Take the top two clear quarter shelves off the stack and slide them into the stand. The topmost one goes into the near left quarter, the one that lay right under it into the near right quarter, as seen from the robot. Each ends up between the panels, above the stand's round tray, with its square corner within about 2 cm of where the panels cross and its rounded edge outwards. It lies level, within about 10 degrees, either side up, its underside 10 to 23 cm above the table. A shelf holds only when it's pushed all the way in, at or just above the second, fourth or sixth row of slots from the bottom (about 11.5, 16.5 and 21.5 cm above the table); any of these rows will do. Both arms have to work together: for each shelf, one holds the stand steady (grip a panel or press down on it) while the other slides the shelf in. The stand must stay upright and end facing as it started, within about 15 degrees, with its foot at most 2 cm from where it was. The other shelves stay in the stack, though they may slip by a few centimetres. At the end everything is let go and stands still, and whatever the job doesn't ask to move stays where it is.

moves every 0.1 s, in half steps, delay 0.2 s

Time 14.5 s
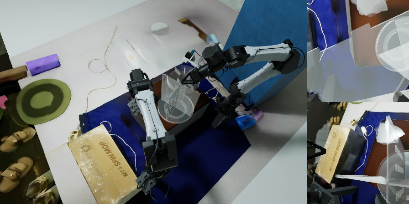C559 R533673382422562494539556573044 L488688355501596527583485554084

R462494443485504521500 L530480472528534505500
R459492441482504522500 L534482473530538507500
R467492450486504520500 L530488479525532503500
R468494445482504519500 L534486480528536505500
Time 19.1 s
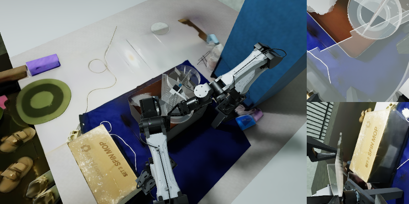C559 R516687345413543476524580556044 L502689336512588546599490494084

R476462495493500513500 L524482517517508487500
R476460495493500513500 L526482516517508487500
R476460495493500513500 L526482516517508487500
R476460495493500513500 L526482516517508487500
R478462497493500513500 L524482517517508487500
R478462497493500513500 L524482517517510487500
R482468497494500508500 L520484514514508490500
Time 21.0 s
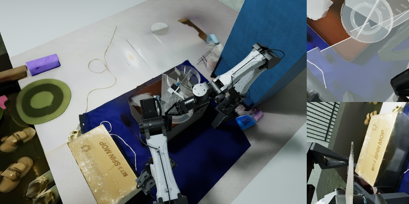C559 R513683344411538474520583553044 L506688337518585550598485489084

L495496507
R502504501 L497496508
R502504501 L497496508
R502504501 L495496507
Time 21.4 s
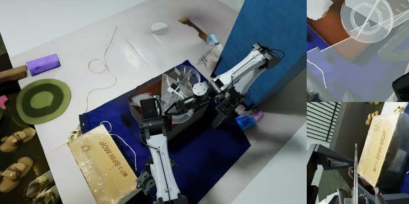C559 R513682344411537474520583552044 L506688337518585550598485489084

R502504501 L495496507
R500504503 L495496507
R500504503 L495496507
L495496507
L497496505
L497496505
L497498505
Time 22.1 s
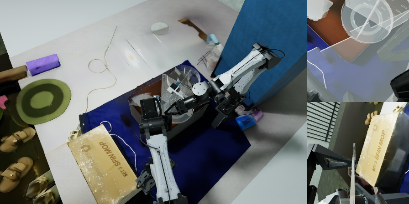C559 R513682344411538474520583553044 L506687338518584550598485489084

L497498505
L497498505
L497498505
L498498503
L498498503
L496498502
L496498502
L498498503
R500500500500500500492 L498498503
R500500500502500501492 L498498503
R500500500500500500484 L496498502
R500500500502500501484 L496498502
R500500500500500500484 L498498503
R500500500500500500485 L498498503
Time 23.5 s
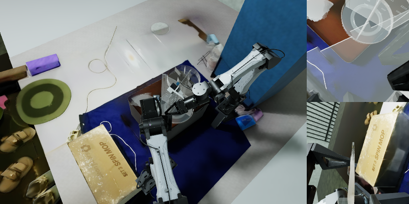C559 R513682344411538474520583553023 L506687338518584550598485489084

R500500500502500501488 L498498503
R502504501502500501491 L496498502
R502510504503502500494 L496498502
R502510504
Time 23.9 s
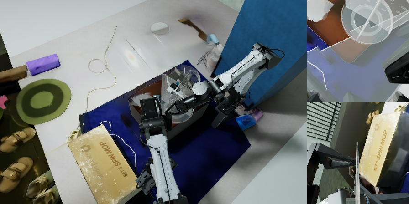C559 R512681344411537473519583552004 L506687338518584551598485489084

R502510504
R502510504
R502510504
R502510504
R502510504
R502510504
R503510502
R503510502
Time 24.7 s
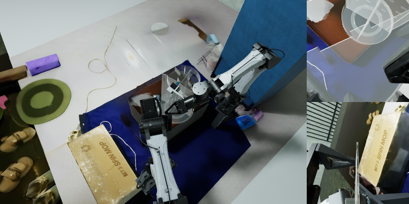C559 R512681344411537473519583552004 L506687338518584551598486489084

R503512502
R504512505
R504512505
R504512505
R505512503
R505512503
R504512505
R504512505 L501502498500500497514
R504512505 L501502498500500497511
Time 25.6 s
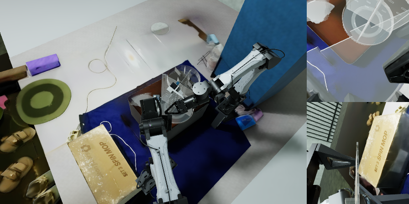C559 R512681344411536474519583552004 L505687338517584552598486489084

R503510502 L501502498500500497508
R500496497
R496490495
R496490495
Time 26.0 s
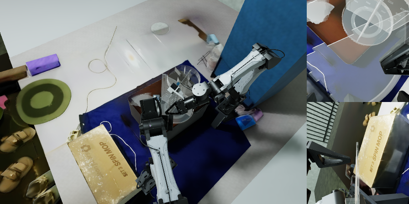C559 R513684345411539476521581554004 L505687338518583552598486489094

R502490494496500502497 L495476487
R506492492493502503497 L490448473500502503500
R506492495493502503497 L489434467
R532500486487516508497 L502440494507514505500
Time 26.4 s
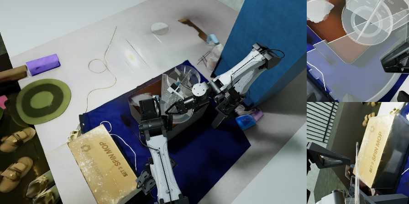C559 R513684346411539477522581554004 L504685337518584552598485492094

R553502481481528513497 L514460515505522503500
R571500472473536520497 L520474534507528505495
R568482477466544530497 L521474547508530506495
R561466487459550537497 L523476558515530506492
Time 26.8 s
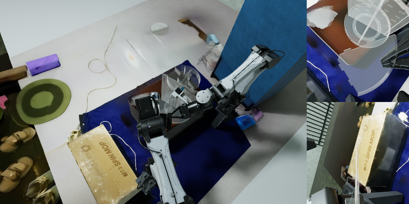C559 R522693342410541484527580554004 L504678338519582554598487486093

R560464491455554539497 L522474565520530507492
R559474507455554539497 L524480569523530506492
R558490519456554537497 L526482570523532506492
R555502544458554534497 L529486573524532507492
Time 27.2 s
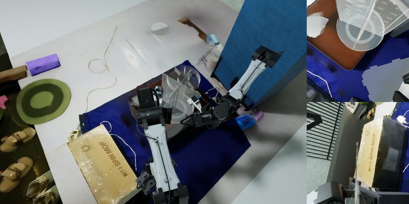C559 R534693337404527497523589540004 L507678346526581552595487473081

R550502558456554535497 L532492572524530507492
R539498572457550533497 L531494567525528506492
R529496573461544531497 L528500557521524505492
R522494565464538526497 L523504546517522504492
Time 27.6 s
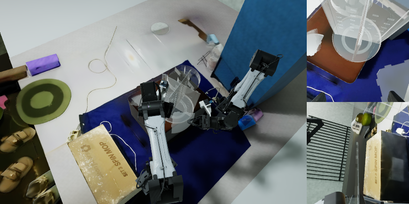C559 R543698344403514517518595524004 L511679355531577555591492459069

R516492550469530522497 L522502538515520503492
R512492538473522517497 L520502531513516502492
R508494533478516514497 L517500524510514503492
R507498527482512512497 L516500522509512501492
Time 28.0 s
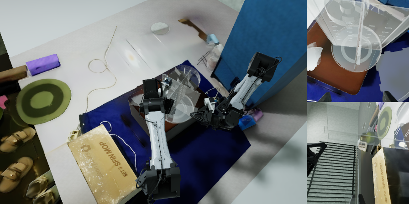C559 R546698353406507532511599511004 L513680361535575557588495452058

R505498521486510510497 L514500518508510503492
R503500520487510508497 L514502515508510503492
R502498518488510506497 L515502513506510502492
R500500520488508506497 L512504514506510502495
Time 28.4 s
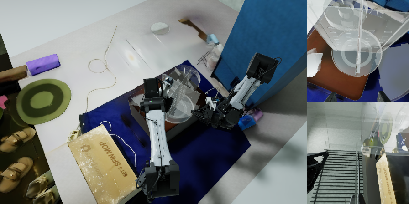C559 R547699357407505537508600506004 L515680363536573558586497449046

R500502517491506506497 L512502514503510502500
R499502512492504504497 L510502510503508502500
R498500503493502503497 L510500507503506502500
R497498500 L510496507504506501500
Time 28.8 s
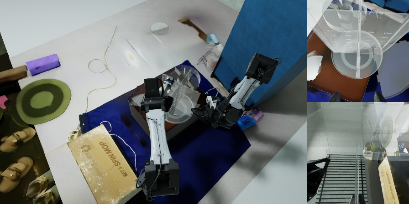C559 R548699360409504540506600503004 L515681364537573557585498448041

R497498500 L509496504504506501500
R496496499 L509498504503506502500
R496496499 L508498503503506502500
R496494499 L508498503503506502500
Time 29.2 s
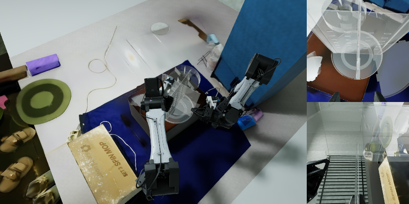C559 R548699360409504541506600502004 L515681364537573558585498448041

R496494499 L508498503
R496494499 L508498503
R496494499 L508498503
R496494499 L505498503
R497494498 L503500502
R498496496
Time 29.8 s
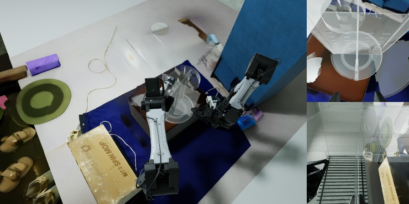C559 R548699360409504541506600502004 L516681364538572558584499446041

R496496495
R496496495
R496496495 L510512514
R496496495 L517522527
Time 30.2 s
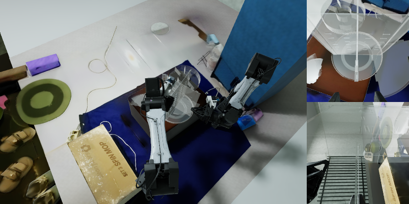C559 R548699361409505541506600501004 L516681364538572558584500446041

R496496495 L516522526
R496496495 L512522528500498500500
R496496495 L506516529
R496498495 L505518531
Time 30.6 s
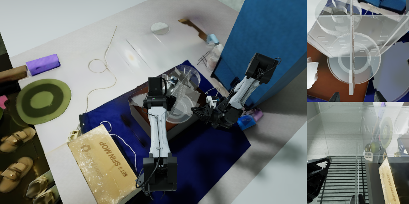C559 R548699361409505541505600501004 L520684367541572556582499442041

R498498496 L500514524500496500500
L498512520500494500495
L499510519500494500495
L500512517499494502500
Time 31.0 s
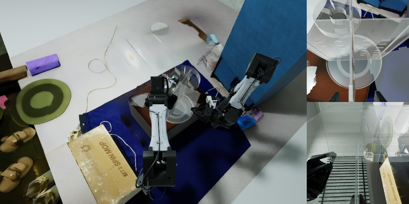C559 R547699360409504541505600500004 L521687370541572556581499442039

L499512512499494502500
L497512510499494502500
L496512512499494502500
L496510512499494502500
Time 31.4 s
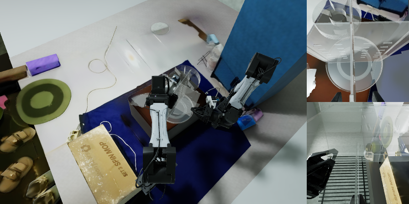C559 R547699360409505541505600500004 L523688372542572556581499441037

L494508508499494502500
L494506505499492502495
L492504504499492502495
L492504504499494502490
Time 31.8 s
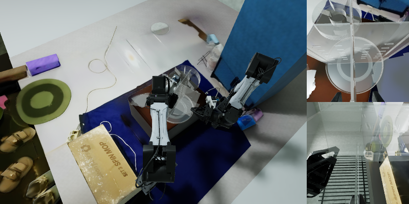C559 R547699360409505541505600500004 L523689373542571556581499441034

L492502504499494502490
L493502503499494502490
L493502503499494502490
L493502503499494502490
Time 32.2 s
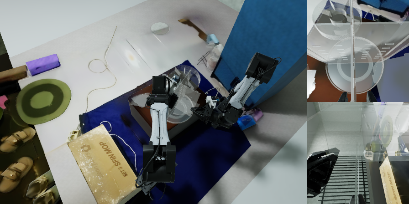C559 R547699360409505541505600500004 L523689373541571556581499441021

L493502503499494502492
L493502503499494502494
L493502503499494502495
L496502502499496502495
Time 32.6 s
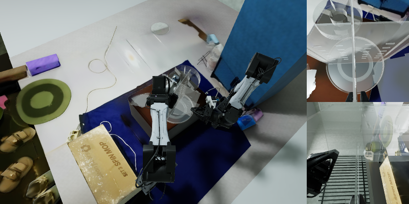C559 R547699360409505541505600500004 L523689373541572557582499442006

hold
hold
hold
L498506499498500499505
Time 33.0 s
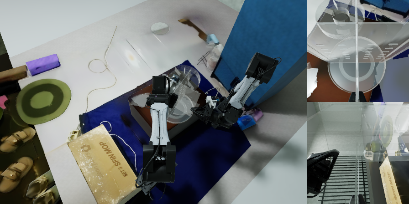C559 R547699360409505541505600500004 L522689373539572558583500444005

L498508499
L500508497
L500508497
L500508497
L500508497
L500508497
L500508497
L501508498
L501508498
L501508498
L501508498
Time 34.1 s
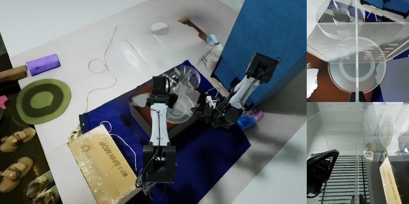C559 R547699360409505541505600500004 L522689373539571558583500444005

L501508498
L501508498
L500508497
R496500509500504500497 L498508499
R493502517500508500497 L501508498
R492502521500510500497 L501508498
R493502517500508500497 L501508498
R496502517502508501497 L500508497
R494502518502508501497 L501508498
R494504523503510500497 L501508498
